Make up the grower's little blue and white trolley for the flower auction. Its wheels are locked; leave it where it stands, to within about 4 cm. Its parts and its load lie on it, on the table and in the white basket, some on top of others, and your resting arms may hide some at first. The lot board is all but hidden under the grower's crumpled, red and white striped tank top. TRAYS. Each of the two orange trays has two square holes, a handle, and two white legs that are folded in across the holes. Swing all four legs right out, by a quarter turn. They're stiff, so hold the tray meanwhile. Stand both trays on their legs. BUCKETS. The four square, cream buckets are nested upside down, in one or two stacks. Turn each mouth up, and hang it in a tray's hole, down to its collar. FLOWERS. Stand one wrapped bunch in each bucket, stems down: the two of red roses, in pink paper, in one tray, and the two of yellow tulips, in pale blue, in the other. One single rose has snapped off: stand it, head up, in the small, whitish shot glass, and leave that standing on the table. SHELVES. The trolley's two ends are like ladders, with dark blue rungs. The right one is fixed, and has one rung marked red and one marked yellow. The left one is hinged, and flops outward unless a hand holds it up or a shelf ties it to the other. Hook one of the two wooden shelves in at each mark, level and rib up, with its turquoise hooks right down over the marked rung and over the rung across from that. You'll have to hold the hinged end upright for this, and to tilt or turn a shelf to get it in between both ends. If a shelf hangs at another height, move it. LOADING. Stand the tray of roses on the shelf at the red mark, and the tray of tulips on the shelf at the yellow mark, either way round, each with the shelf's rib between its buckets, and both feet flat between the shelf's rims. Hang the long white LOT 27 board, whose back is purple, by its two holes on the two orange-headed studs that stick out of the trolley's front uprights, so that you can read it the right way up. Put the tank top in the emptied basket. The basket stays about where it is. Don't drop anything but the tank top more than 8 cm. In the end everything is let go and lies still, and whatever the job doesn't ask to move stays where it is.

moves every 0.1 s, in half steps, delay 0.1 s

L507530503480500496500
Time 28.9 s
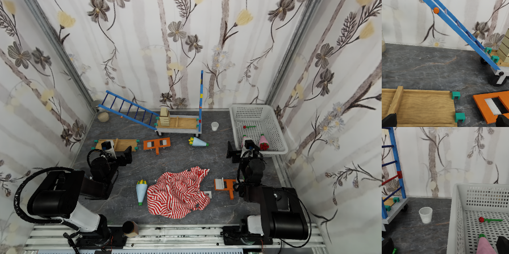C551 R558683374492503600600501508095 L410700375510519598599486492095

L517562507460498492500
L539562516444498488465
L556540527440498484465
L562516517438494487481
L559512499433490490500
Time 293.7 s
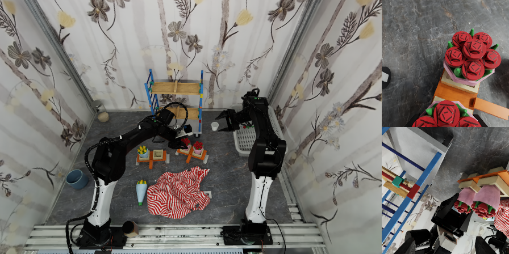C551 R534678396427566516523546414050 L491703382570571499500498400051

R699528595513544384488 L476476486494502500511
R708520593517550386500 L460452481493504497500
R678540582516546409500 L450412486497506492500
R649554584516540429500 L444376488501508487500
R619582569512532444500 L453350472510510480508
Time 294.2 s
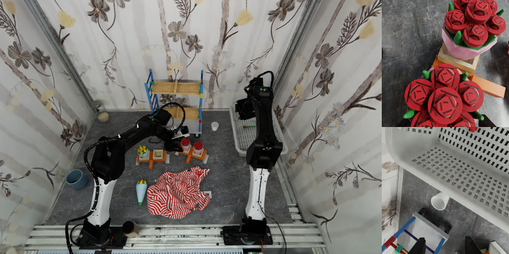C551 R564680413483591537531541414034 L484705381565576495503491400062

R605596561511528453500 L461340447513512473508
R583604545506522464500 L446356417511506474500
R567578543511518472500 L428382403507500477500
R550542542514512482500 L399398426502480484500
R535532536509508489500 L379400458502462486500
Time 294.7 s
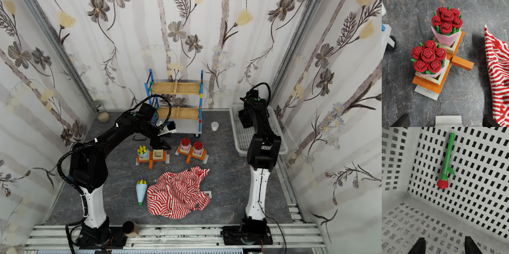C551 R577703418506594533530530409034 L469688374566575501506496400070

R526520526508506492500 L368400478503446488500
R521520517503506493500 L362406477502436494500
R518514514503506493500 L357416463502428496500
R519512512502506494500 L355422453502424496500
R517512511502506494500 L355434438502418494500
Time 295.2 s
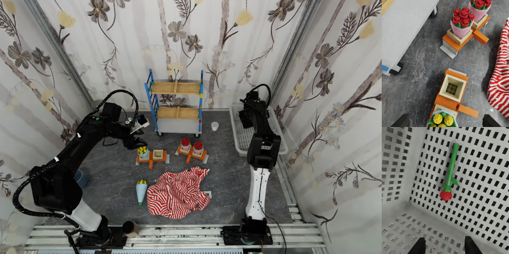C551 R578705420508593536529532410034 L440675370559576528544498410070

R518512510502506494500 L355440431503414493500
R515512511502506494500 L366454421504412491500
R514512508500504496500 L373462415506412492500
R511512505 L390474409509416489500
R507506503 L403480406509418489500
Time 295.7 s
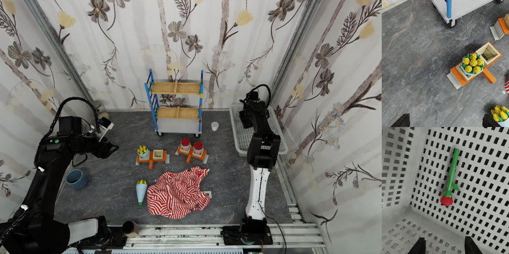C551 R580707421511593535529531410034 L410667356532576557587501450070

R505492504 L436484430511440489500
R500482504 L466484456511462489500
R498482504 L492490484510484491500
R498486504 L505494493508494490500
R497490501 L510490498509500493500
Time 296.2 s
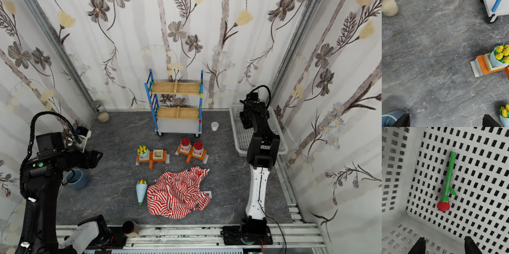C551 R581708421512593535528531409034 L398667346512575565598500482070

R498492499 L512484498511502494500
R497498497 L512484498511502494500
R498498495 L512484498511504494500
R497498497 L513484501510504496500
R497498497 L512486503510504496500
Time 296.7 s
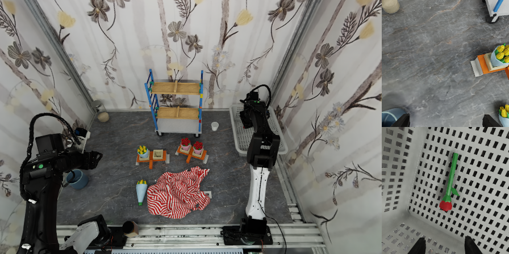C551 R581707421512593536528531409034 L398666345512574566599499484070

L510490506508504497500
L506494507
L502496505
L500498504
hold
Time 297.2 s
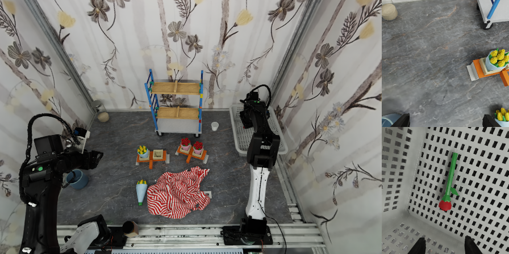C551 R581707421512593535528531409034 L399665345514571569598498482070

hold
hold
hold
R500496500
R499494502
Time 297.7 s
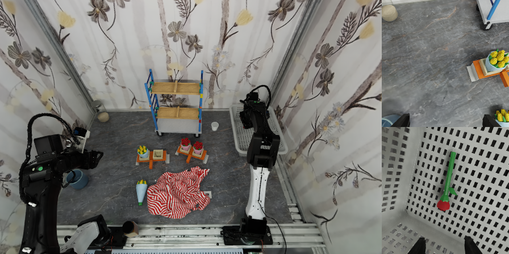C551 R581708421512593535528530409034 L399665345514571569598498482070

R499494502
R499494502
R499494502
R502506512504500500500
R505518519
R508540527
R509562532
R509576532
R510592528
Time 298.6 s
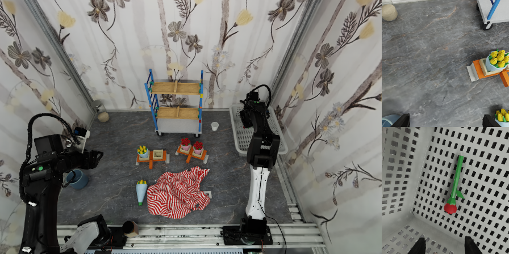C551 R581708424512592538529534410034 L399665345514571569598498482070

R511590522495500502500
R509578519
R509564515
R510560513
R507556509495500502500
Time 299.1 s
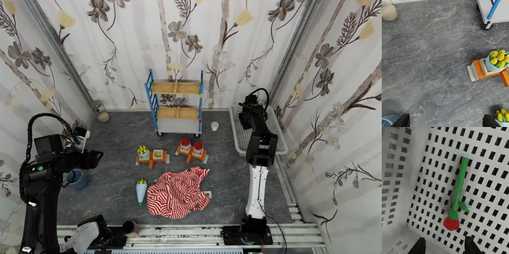C551 R582715426512591539528534410034 L399665345514571569598498482070

R506554507493500501500
R506552507493500501500
R506548507493500501500
R507544505493500501500
R505542504493500501500
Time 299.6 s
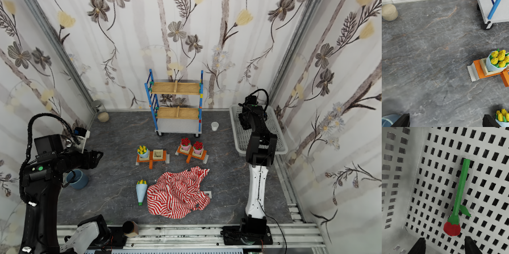C551 R582716427512591539528534410034 L399665345514571569598498482070

R503542497493500501500
R502530494493500501500
R502512496
hold
hold
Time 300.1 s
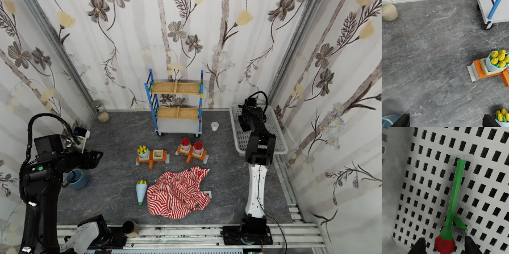C551 R583722427512593535528531409034 L399665345514571569598498482070

hold
hold
R498500504
R501502503
R501506503500500500477
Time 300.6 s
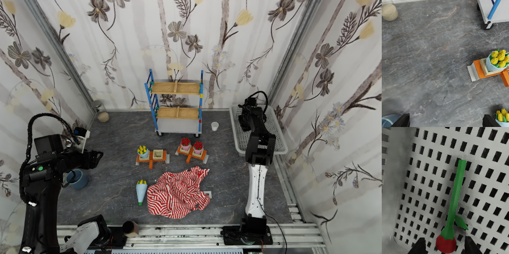C551 R583722427512593536528531409034 L399665345514571569598498482070

R499508502500500500477
R499506502500500500487
R501506503500500500493
R500506500500500500493
R501506498500500500493
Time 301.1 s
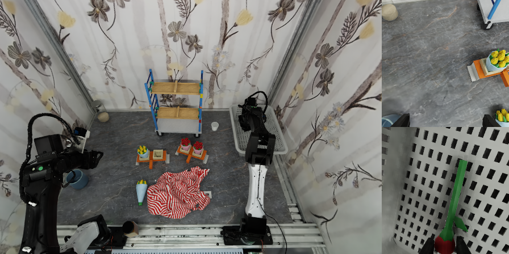C551 R583722427512593536528531409018 L399665345514571569598498482070

R499496493
R498488490497500501490
R495462481
R493438471497500501504
R491424470
R489410469503500499490
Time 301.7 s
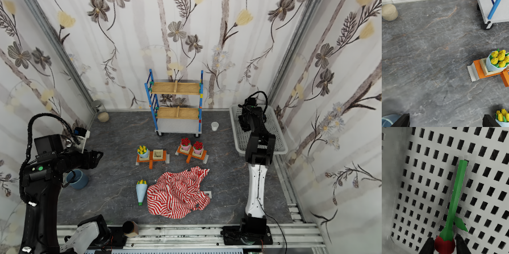C551 R582722426511594533528529408018 L399665345514571569598498482070

R492412484507500499490
R493422495512500498504
R495442496509500499500
R494456498507500499490
R493458497507500499490
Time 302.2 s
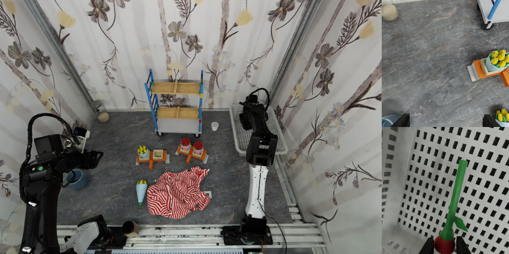C551 R582715424511594533528529408018 L399665345514571569598498482070

R493458497507500499504
R495458496507500499500
R497460497507500499490
R498470499
R499488502503500499504
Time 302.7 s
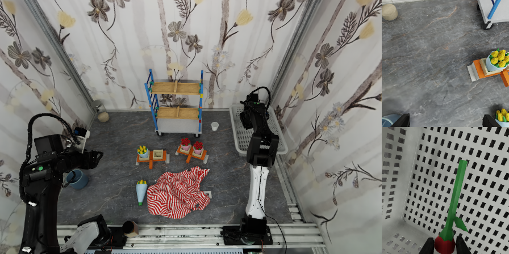C551 R582711423511593535528531409018 L399665345514571569598498482070

R499504502
R500512500498500499490
R500512500
R500512500498500499504
R499510502
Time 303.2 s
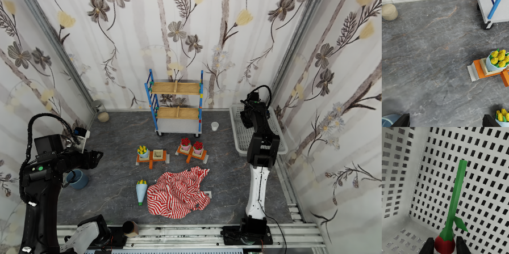C551 R582709423512592536528532409018 L399665345514571569598498482070

R501508503498500499490
R499508502
R499508502498500499504
R499508502
R501508503498500499490
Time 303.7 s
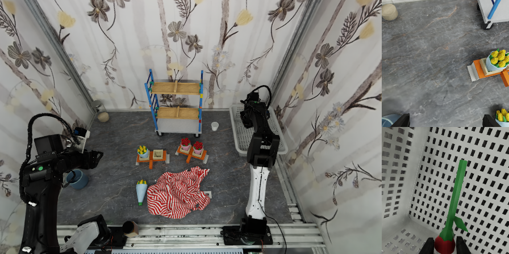C551 R582709423512592536528532410018 L399665345514571569598498482070

R501508503
R502508501497500501504
R501508498
R500504496497500501490
R502502496
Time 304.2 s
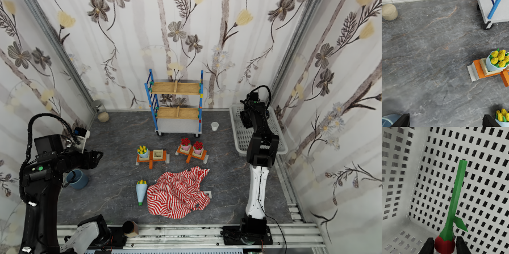C551 R582710424512593536528532409018 L399665345514571569598498482070

R501500498500500500504
hold
R500498500502500501490
R495472474
R493446449500502500504
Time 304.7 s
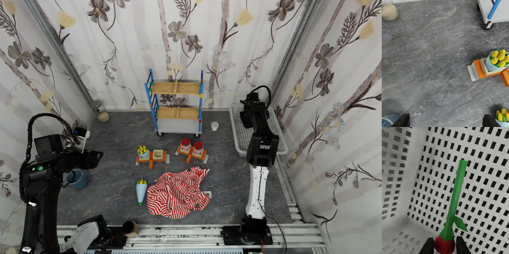C551 R582711423512593535528531409018 L399665345514571569598498482070

R481402399
R470346373509506499490
R455338364514510497490
R445362377516512498504
R439418380509514499500
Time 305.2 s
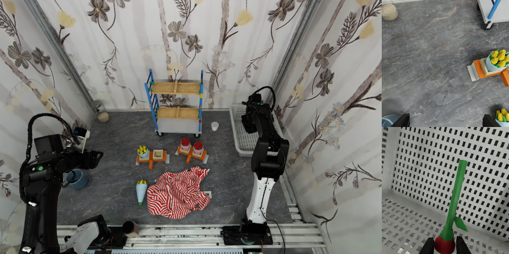C551 R577695402512594533526529408018 L399665345514571569598498482070

R444462375500516500490
R452484361498518499490
R457482352503520499504
R469496351507520499500
R479512357511518500490
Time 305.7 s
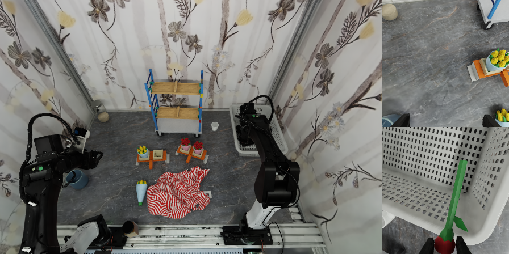C551 R564688375514594532521529407018 L399665345514571569598498482070

R490544368511518500490
R494564378511516500504
R498576410513512499500
R501582440515510500490
R502582479515508500490
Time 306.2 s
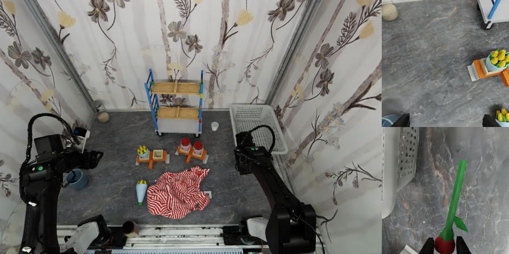C551 R561700348516593532515530406018 L399665345514571569598498482070

R501582503513506499504
R502574516512504498500
R502572516509502499490
R502562510507502499490
R502554505505502498504
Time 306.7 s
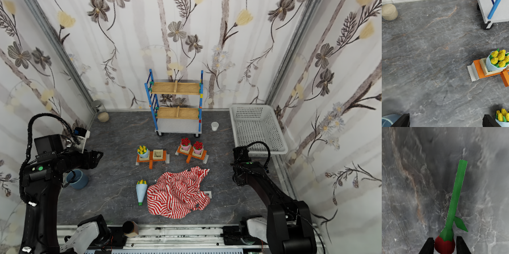C551 R561717344517593533513531406018 L399665345514571569598498482070

R503540503
R503534499503502499490
R504522495
R503516493501502498504
R503510493
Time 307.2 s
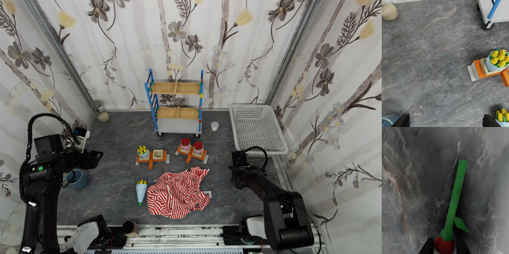C551 R561723344517593534513532406018 L399665345514571569598498482070

R504508491499502497490
R504508491
R504510491499502497504
R504510491
R504508491498502499490
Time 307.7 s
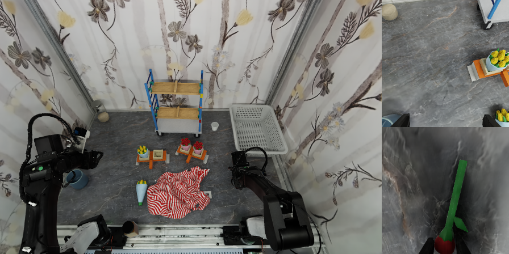C551 R561724344517593534513532406018 L399665345514571569598498482070

R502504494
R503502497498500499504
R503502497
R503502497498500499490
hold
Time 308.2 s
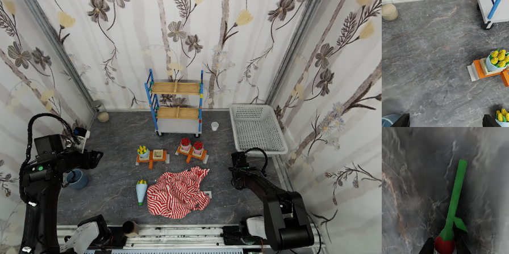C551 R561724344517593534513532406018 L399665345514571569598498482070

R501502498498500499504
hold
R502502496498500499490
R502502496
R501502487496500500514
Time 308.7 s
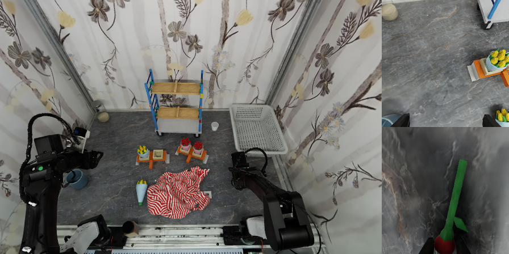C551 R561724344517593534513532406018 L399665345514571569598498482070

R501500481492500499514
R499480467490502498511
R494458456488502497500
R489434459494502500500
R482412480504500502500
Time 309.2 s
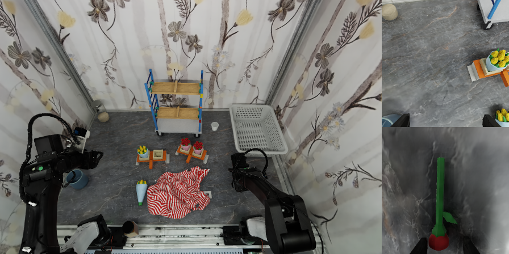C551 R561723338519594528513526404031 L399665345514571569598498482070

R485424500510500502500
R488448508510500502500
R493472506
R494480508
R495478511506502502500
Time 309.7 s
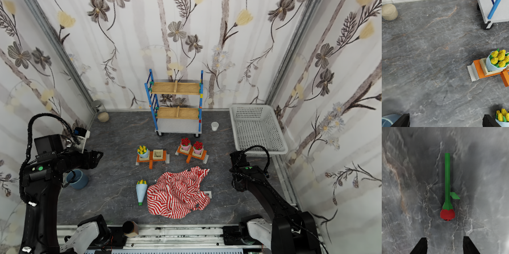C551 R559715337519593530513528405031 L399665345514571569598498482070

R495478513507500503500
R495478513507500503500
R494478515507500503500
R494478515507500503500
R496484509506500502500
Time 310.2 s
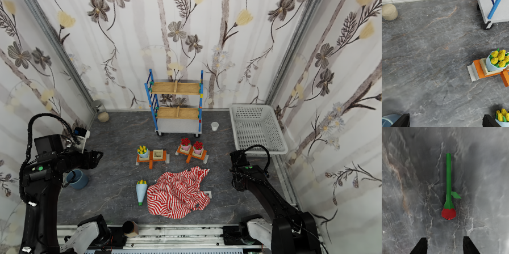C551 R559713338518593531513529405031 L399665345514571569598498482070

R497492503
hold
hold
hold
hold
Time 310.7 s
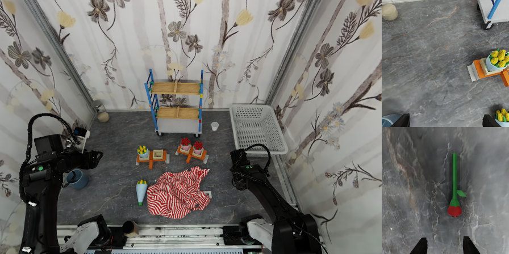C551 R559712339518593533512531406031 L399665345514571569598498482070

R500488494496500498500
R502476486492498499500
R502454490492488494534
R503442493491478490534
R502460494483452478518
R502484496476430469500
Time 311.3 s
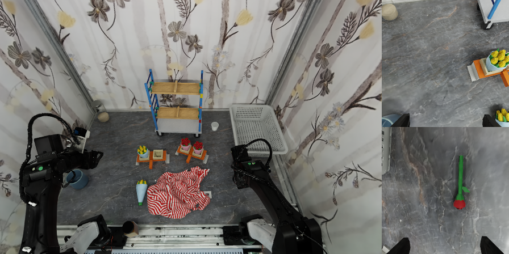C551 R558704339518593533518530406064 L399665345514571569598498482070

R501508492467414460500
R503516493462406456500
R503514497462400456500
R505512498464398457500
R505512498463398459500
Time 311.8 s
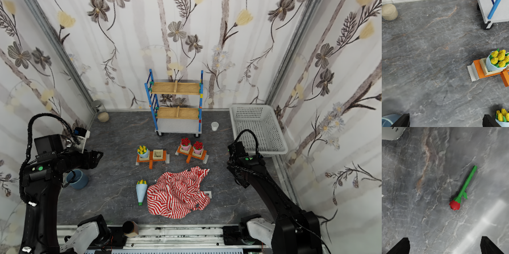C551 R558703339521594526565506425064 L399665345514571569598498482070

R503512497460398460500
R503512499460396462500
R503512499460396462500
R503514497459396463500
R503514497457396463500
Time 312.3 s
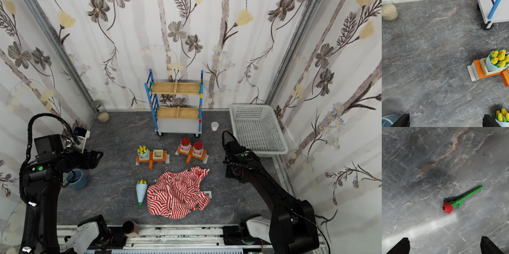C551 R558705339527594520595478477064 L399665345514571569598498482070

R503512497456396465500
R503512497455396466500
R503512497453396467500
R504514495452396469500
R502514494449396470500
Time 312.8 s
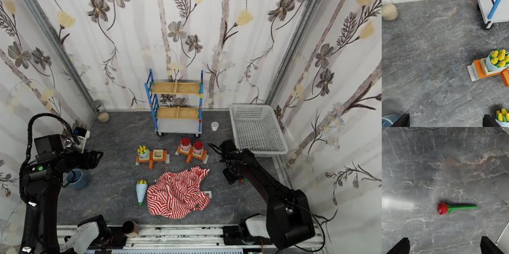C551 R557706341533593516583463541064 L399665345514571569598498482070

R503514493449396470500
R503514493447396471500
R504516491447396471500
R504516491444396473500
R505516489443398474500
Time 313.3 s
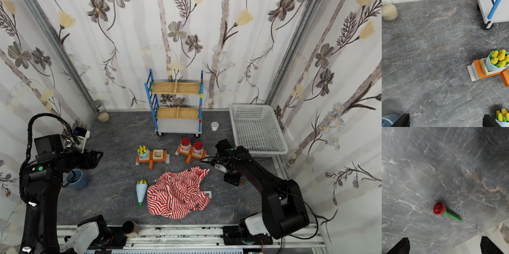C551 R556708342538591513537472588064 L399665345514571569598498482070

R505514489447408476500
R505514487452418480500
R505510487463444485500
R506510485474466489500
R508508486482482492500
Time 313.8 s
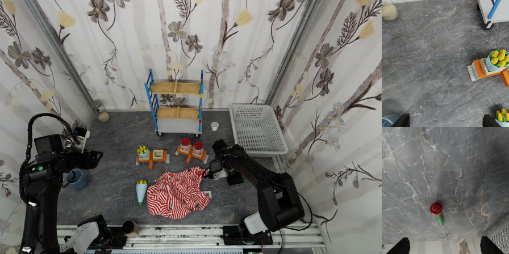C551 R554710343541590512490491599064 L399665345514571569598498482070

R509508484486490492500
R509508484486492492500
R509508484488494493500
R509508484489496495500
R507504488493498497500
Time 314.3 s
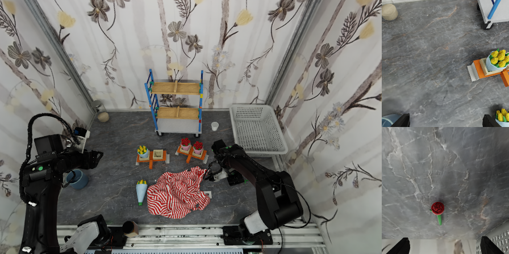C551 R555710342543590511484496599064 L399665345514571569598498482070

R504504491
R503504493
R502504494
R502502496
hold
